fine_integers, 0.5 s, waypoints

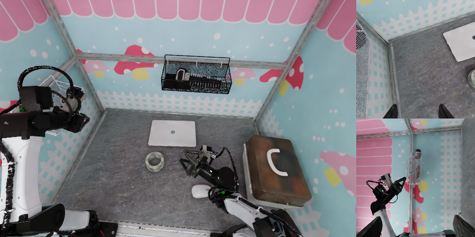R 265 -68 255, 47 87 16, 3 16 -99, 84. L 321 346 401, 72 -1 -69, -21 -96 -20, 45. Camera -74 -62 874, 67 4 -74, 8 -100 1
26532,-6757,25451,-13731,3815,-3711,8412,32063,34567,40095,-27644,4247,-11836,4542

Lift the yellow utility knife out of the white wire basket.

26551,-6769,25473,-13728,3818,-3707,8510,34005,50466,43496,-26568,1804,-12713,4540
